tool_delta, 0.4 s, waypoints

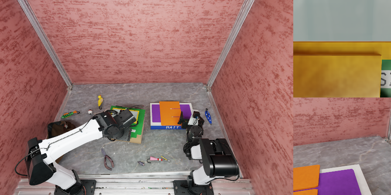R 270 753 485, 12 6 99, 99 4 -12, 90. L -127 727 338, 4 95 30, 99 1 -15, 66. Camera 892, 1 77 63, 100 -1 0

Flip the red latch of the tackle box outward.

L500500500499500501490
